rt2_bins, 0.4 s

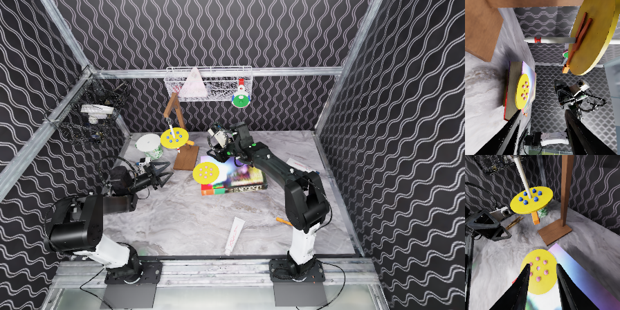R 418 17 222, 38 78 -50, 82 -53 -21, 39. L 361 204 172, 59 -80 -8, 6 -5 100, 59. Camera -126 -70 867, 63 0 -78, -1 -100 -1

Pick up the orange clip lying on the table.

0 118 109 121 130 151 95 142 116 94 99 136 135 111 86
